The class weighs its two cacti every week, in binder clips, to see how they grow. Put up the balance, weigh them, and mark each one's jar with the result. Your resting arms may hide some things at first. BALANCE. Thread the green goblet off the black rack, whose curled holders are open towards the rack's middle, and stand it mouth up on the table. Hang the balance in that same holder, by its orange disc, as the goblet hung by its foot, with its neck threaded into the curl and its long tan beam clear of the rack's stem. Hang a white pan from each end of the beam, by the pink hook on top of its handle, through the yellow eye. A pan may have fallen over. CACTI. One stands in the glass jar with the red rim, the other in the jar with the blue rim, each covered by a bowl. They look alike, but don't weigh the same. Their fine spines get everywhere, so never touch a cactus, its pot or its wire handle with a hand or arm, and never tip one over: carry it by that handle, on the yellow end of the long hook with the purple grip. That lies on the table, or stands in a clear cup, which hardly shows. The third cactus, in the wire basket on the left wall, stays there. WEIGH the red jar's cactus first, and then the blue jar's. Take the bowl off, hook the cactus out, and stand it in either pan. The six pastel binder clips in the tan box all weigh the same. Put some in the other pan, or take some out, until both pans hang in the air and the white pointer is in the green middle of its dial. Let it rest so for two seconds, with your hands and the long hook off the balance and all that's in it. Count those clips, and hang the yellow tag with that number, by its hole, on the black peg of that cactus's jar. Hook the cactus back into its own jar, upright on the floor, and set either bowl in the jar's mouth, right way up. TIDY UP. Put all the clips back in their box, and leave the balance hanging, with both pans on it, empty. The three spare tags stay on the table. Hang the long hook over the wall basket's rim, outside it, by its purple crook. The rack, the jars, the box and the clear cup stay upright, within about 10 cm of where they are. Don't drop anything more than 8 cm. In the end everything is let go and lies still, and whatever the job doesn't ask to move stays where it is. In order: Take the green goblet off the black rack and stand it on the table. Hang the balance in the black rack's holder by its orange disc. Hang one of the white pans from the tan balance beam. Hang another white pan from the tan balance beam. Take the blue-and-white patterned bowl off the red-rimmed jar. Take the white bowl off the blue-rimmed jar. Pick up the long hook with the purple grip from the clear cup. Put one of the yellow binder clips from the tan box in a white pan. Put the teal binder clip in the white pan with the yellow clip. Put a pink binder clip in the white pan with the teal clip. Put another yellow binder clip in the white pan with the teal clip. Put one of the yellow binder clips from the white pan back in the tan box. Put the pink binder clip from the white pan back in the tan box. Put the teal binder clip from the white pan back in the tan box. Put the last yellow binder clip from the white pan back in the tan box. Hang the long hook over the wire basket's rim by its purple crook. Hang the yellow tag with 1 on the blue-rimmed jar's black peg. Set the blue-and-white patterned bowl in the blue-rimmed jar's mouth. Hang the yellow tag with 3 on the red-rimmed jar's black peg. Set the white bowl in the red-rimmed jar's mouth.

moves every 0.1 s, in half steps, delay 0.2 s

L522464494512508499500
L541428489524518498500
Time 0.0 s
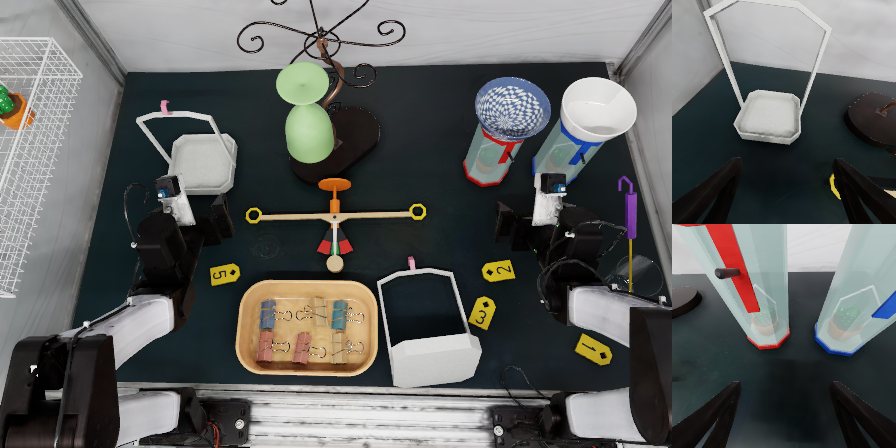C567 R574702345493550586600503507089 L422694348497541591599492507088

L571404479534526497500
L592398473540530499500
L596422471538528499500
L590438473536524499500
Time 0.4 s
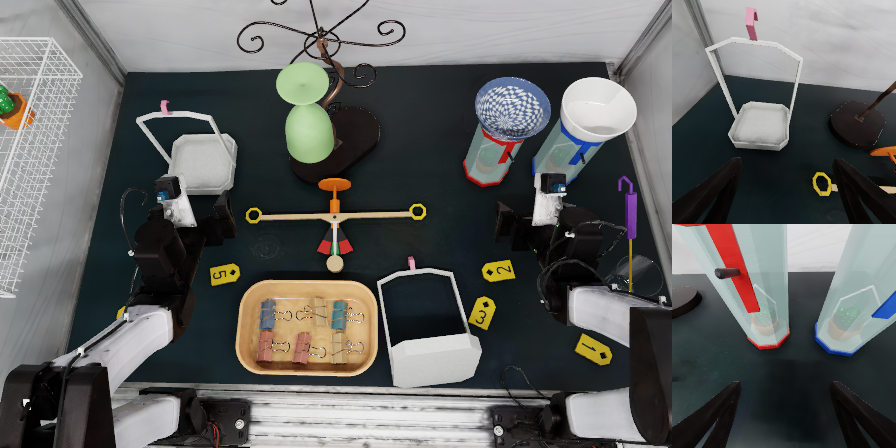C567 R574702345493550586600503507089 L433682344509527596599491493088

L573442481534516499500
L569434487538514499500
L570430491540512499500
L568438493538510499500
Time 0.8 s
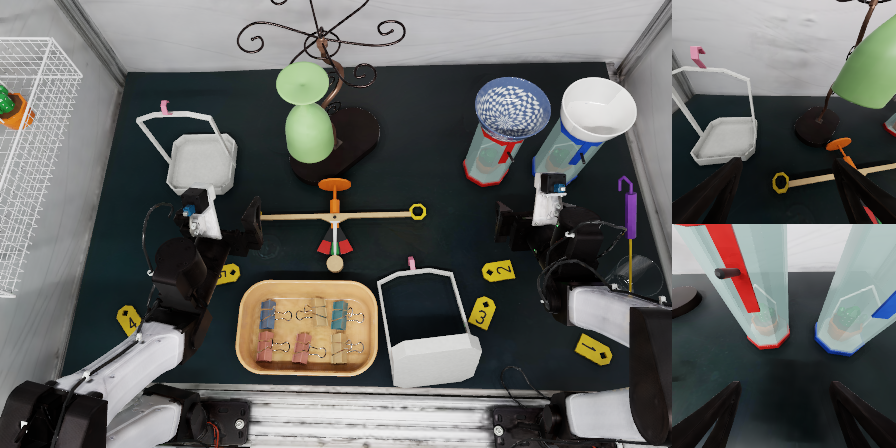C567 R574702345493550586600503507089 L446677341521517596598492480088

L568442501538510499500
L565440507540510497500
L561438511540508495500
L543432511536506493500
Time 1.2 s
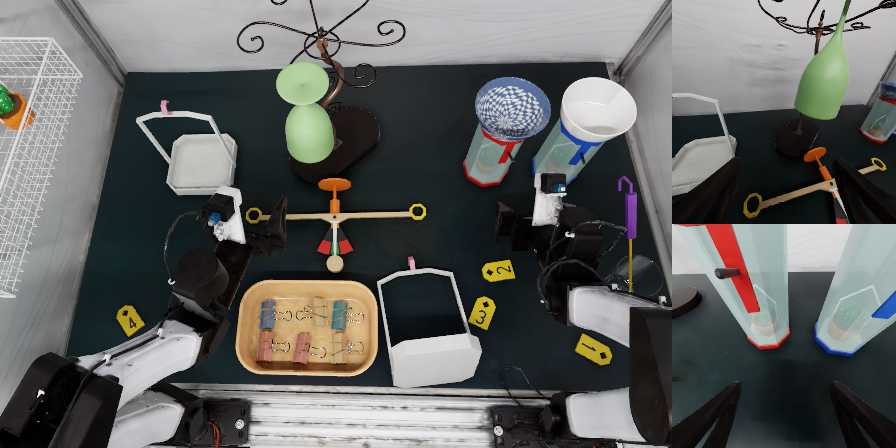C567 R574702345493550586600503507089 L458674340530505595595496470088

L535424517535504491500
L528428520531504492500
L532444522526504494500
L529454518522506496500
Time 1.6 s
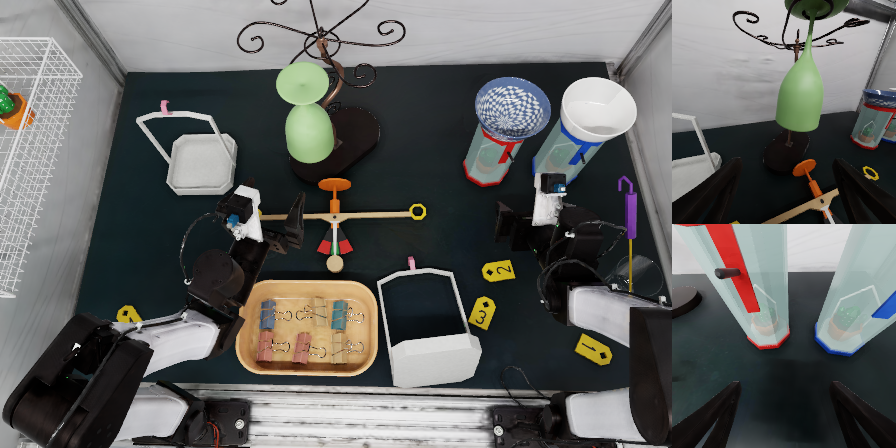C567 R574702345493550586600503507089 L465669343534493594594498466088

L527460514520506497500
L523464512518504497500
L523466508516506497500
L523466508516506497500
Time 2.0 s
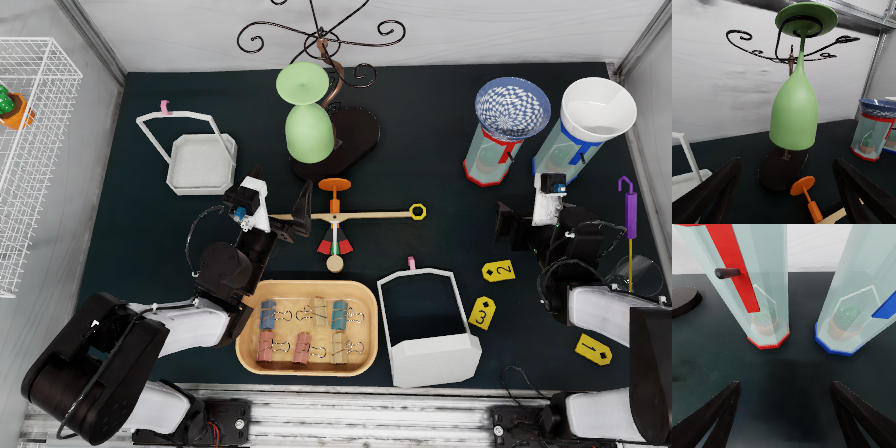C567 R574702345493550586600503507089 L468667345535488593594499465088

L523468508516506497500
L523472508514506497500
L518476503512506497500
L514476501510504497500
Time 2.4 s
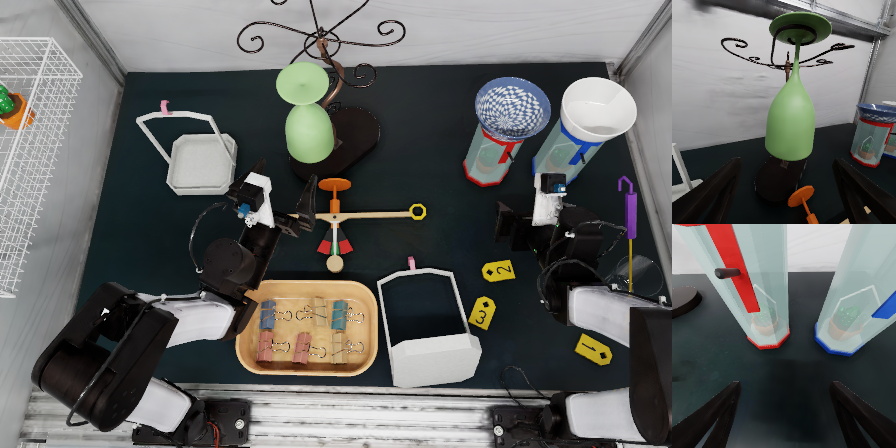C567 R574702345493550586600503507089 L470665347536484592593499463088

L512478499510504497500
L510480499508504499500
L510480499508504499500
L510482501508502499500
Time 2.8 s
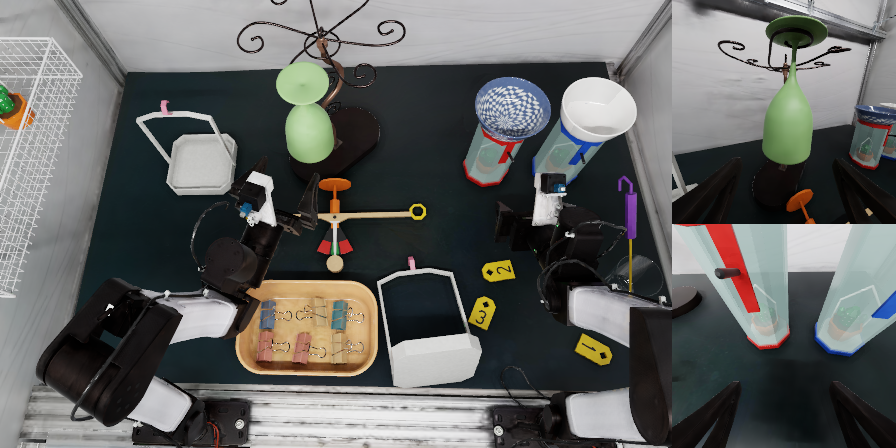C567 R574702345493550586600503507089 L470664347537483591593499463088

L508484499506502500500
L506490500
L502496500
hold
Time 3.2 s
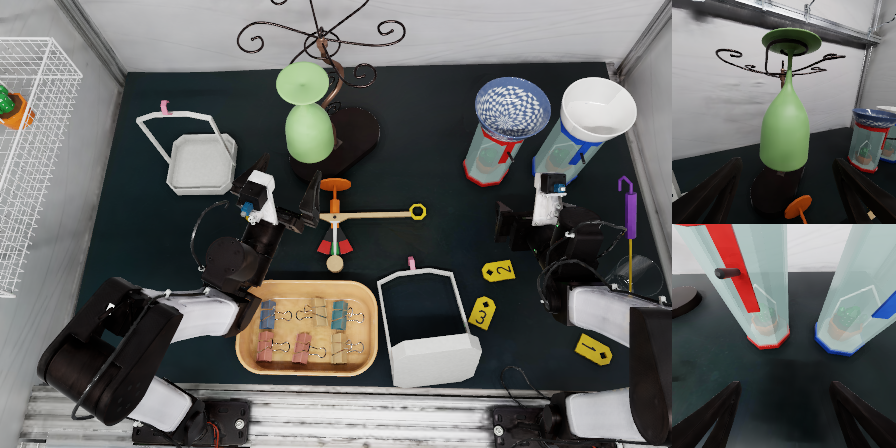C567 R574702345493550586600503507089 L472662347538480590592500462088

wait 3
L510500521
L519498543
L524502558
L525514562
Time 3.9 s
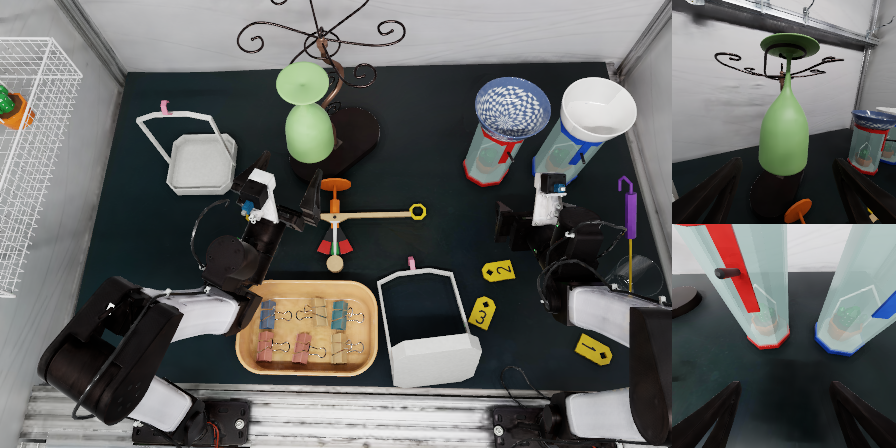C567 R574702345493550586600503507089 L473660349538478590592500461088

L520522557494500502500
L518524555492500503500
L516524549492500503500
L512522547492498503500
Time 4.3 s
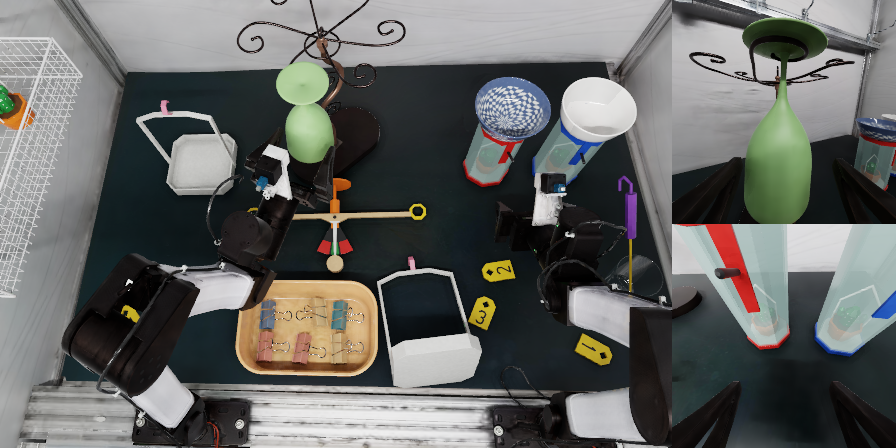C567 R574702345493550586600503507089 L479659358539476589592501460088

L505522534492498503500
L498524522492498503500
L493526513492498503500
L491524511492498503500
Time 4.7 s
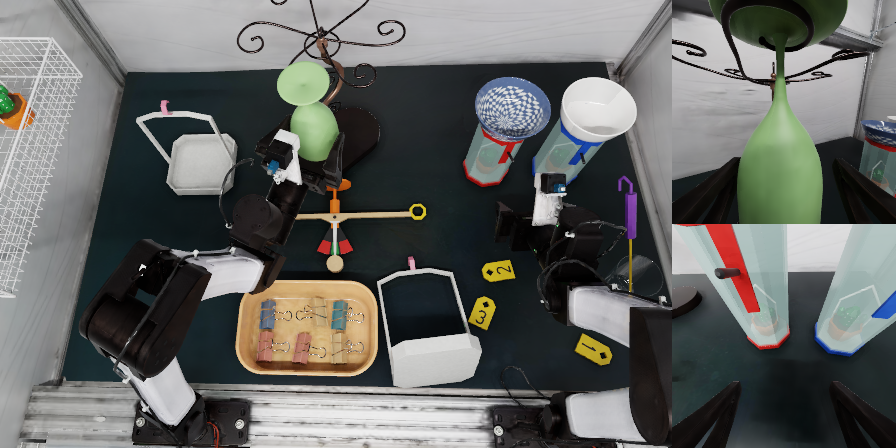C567 R574702345493550586600503507089 L481659363539476589592501460088

L491524511492498503500
L491522511492498503495
L493518509494498500495
L498514504494500500490
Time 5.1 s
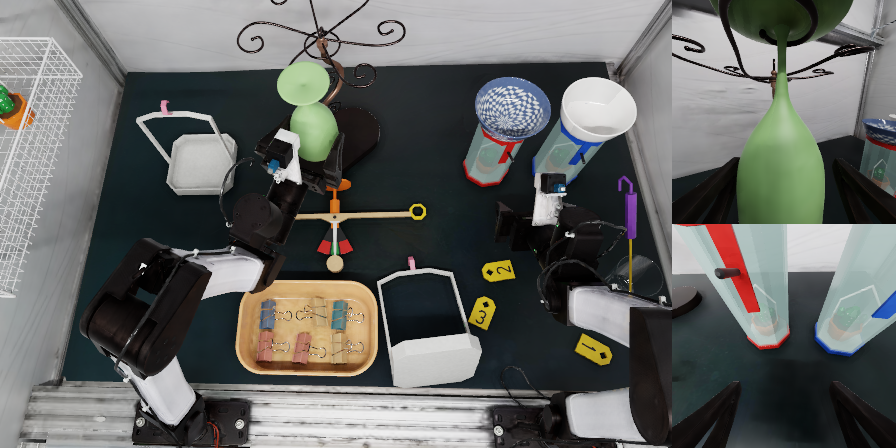C567 R574702345493550586600503507089 L480660364539477589592501460086

L500506502498500500490
L500500500498500498490
L500498500500500498490
L500500500500500498495
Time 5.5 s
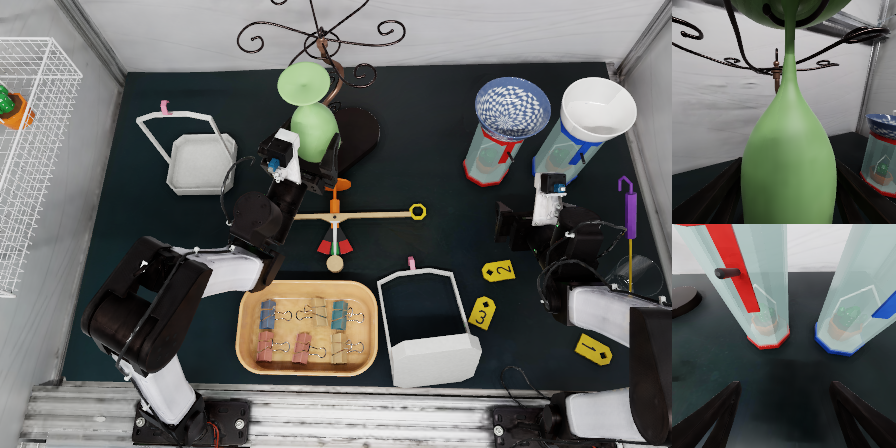C567 R574702345493550586600503507089 L480662364539480590592501461078

L500500500500500500495
L498500500500500500495
L498500500500500500505
hold
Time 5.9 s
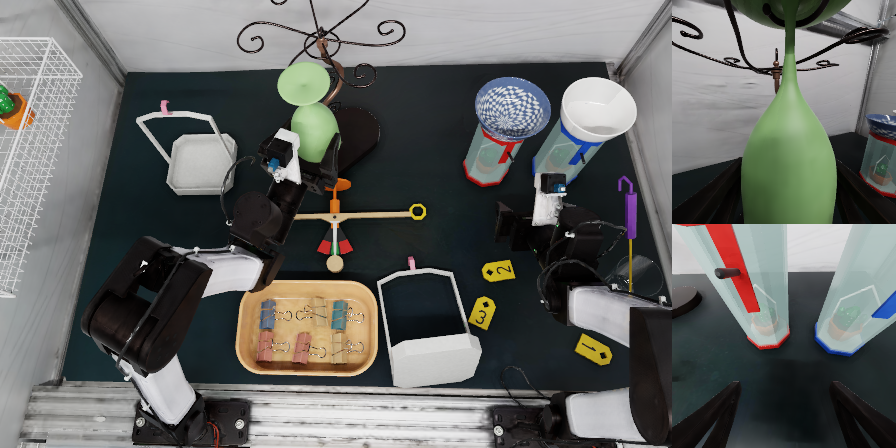C567 R574702345493550586600503507089 L480662364539480590592501460078

hold
L498490500
L498482500
L498472500
L498464498
L498456496
L498448496
L498448496506498498500
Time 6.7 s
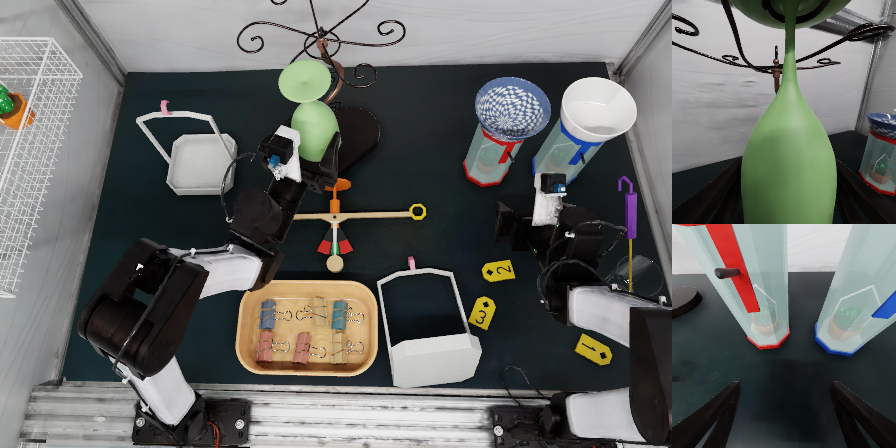C567 R574702345493550586600503507089 L480662365539483590592501460078

L498450494510498495500
L496454494510498495500
L497456492512500495500
L497456492512500495500
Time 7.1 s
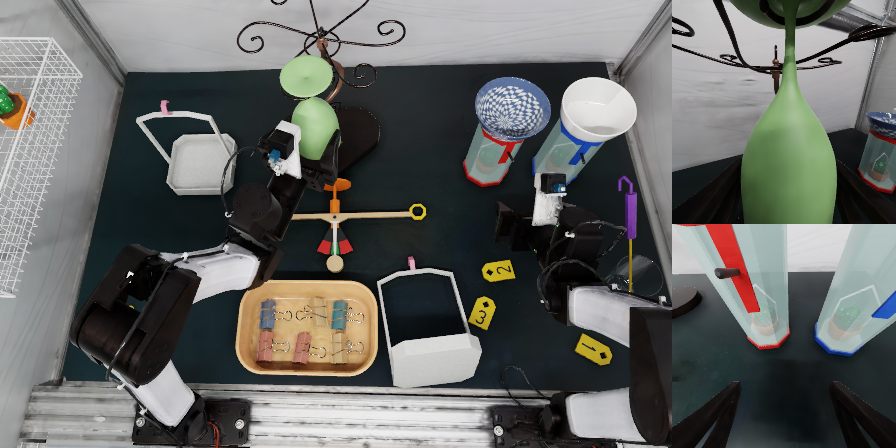C567 R574702345493550586600503507089 L481661365539485591592501460078

L497456492512500495500
L497458492510500495500
L498464494510500495500
L500478496506500498500
L500494498
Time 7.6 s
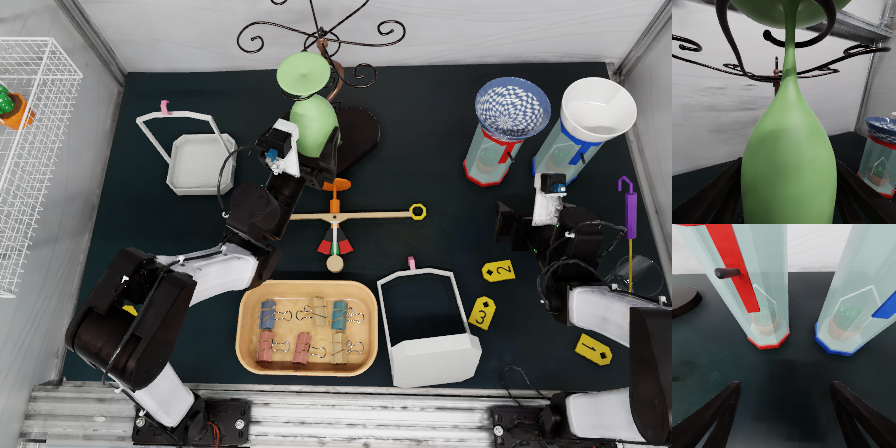C567 R574702345493550586600503507089 L480656364539481590592500460078

hold
hold
L498508500
L494514502
L488522505
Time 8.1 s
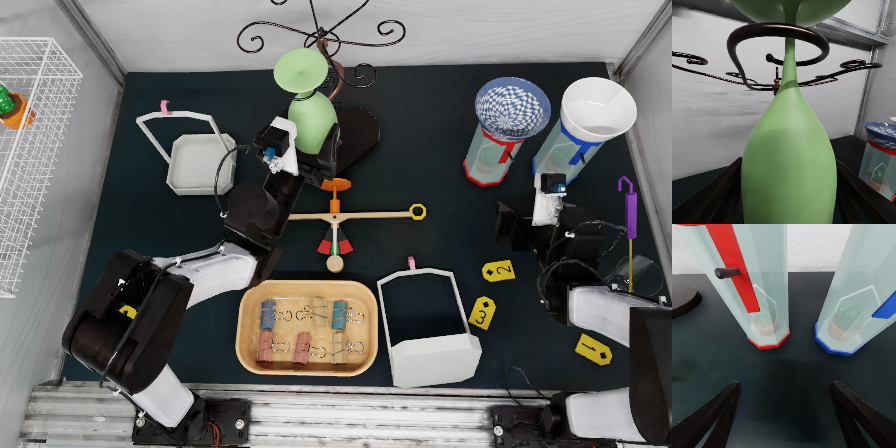C567 R574702345493550586600503507089 L480655364539480590592500460078

L484530507
L481536509
L483542509492500505500
L485546513490502505500
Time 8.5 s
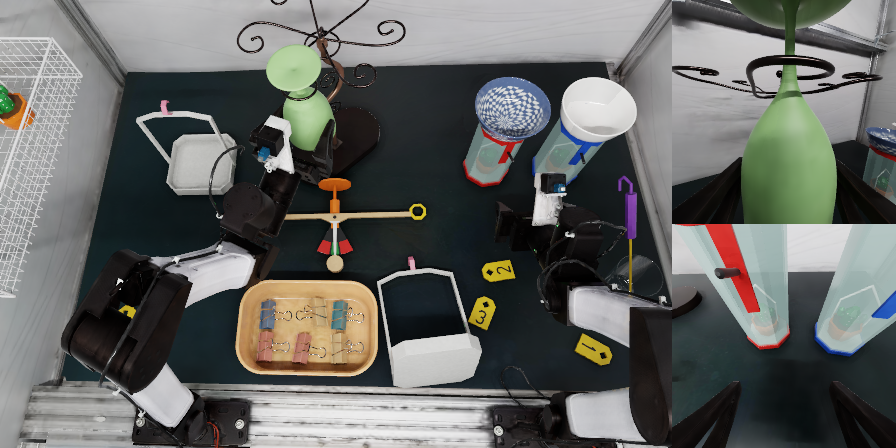C567 R574702345493550586600503507089 L478653365537476589592500462078

L489546517490502505500
L496546522490504505500
L502544526490504503500
L510534527492504503500
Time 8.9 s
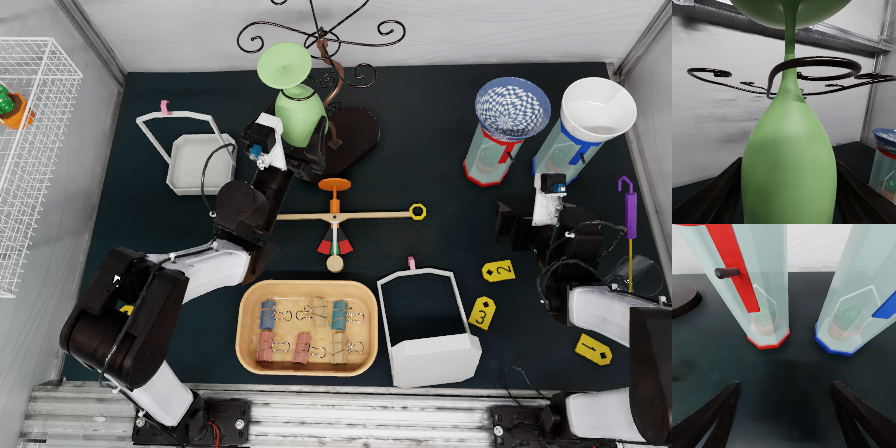C567 R574702345493550586600503507089 L475654367537476590593501462078

L512528529494502502500
L516528527492502503500
L518534527490502503500
L522540524488502503500
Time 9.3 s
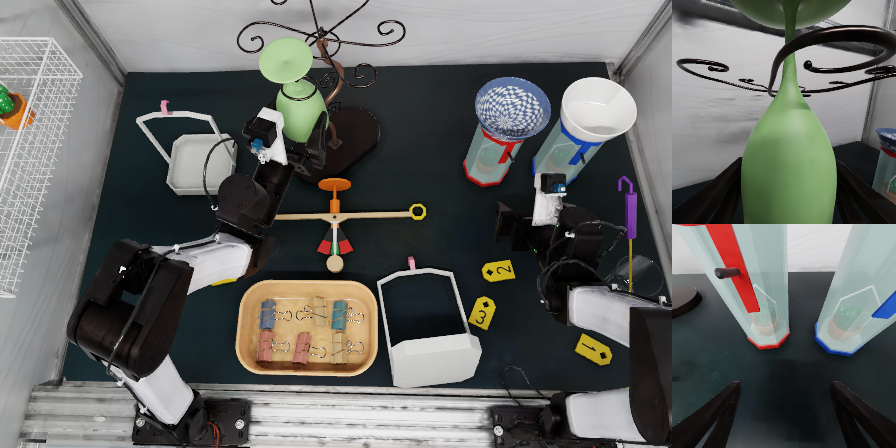C567 R574702345493550586600503507089 L476653370537475589592501462078

L526544524488502505500
L532546520486500505500
L541546511486502505500
L548544500488502505500
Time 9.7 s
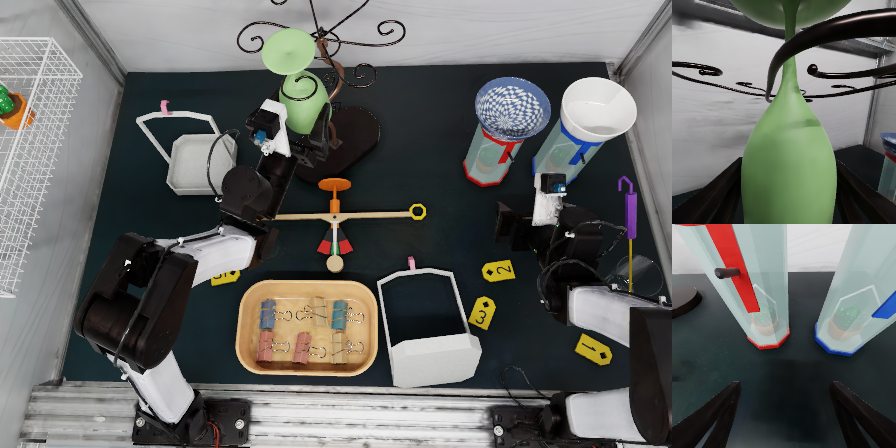C567 R574702345493550586600503507089 L478653373537474589592501462078

L546544497488500505500
L541546491488498505500
L539544485488496505500
L534544471488496507500
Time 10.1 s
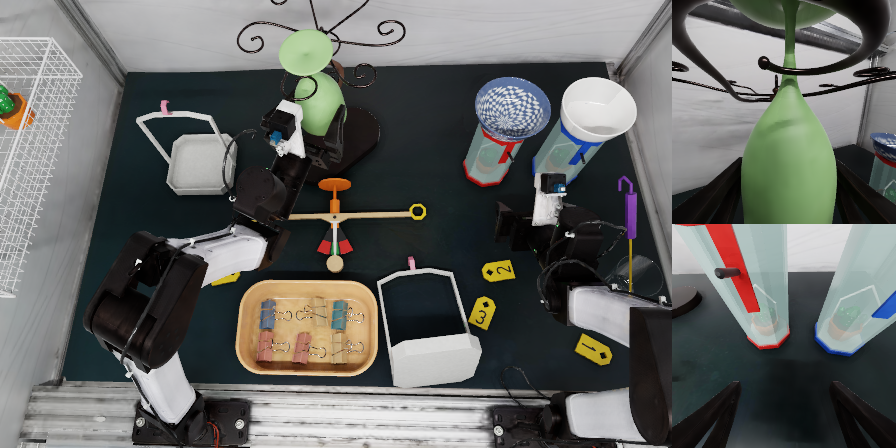C567 R574702345493550586600503507089 L485653370539474588591499459078

L529544458490496507500
L516544443491496509500
L507530433494496506500
L499508428
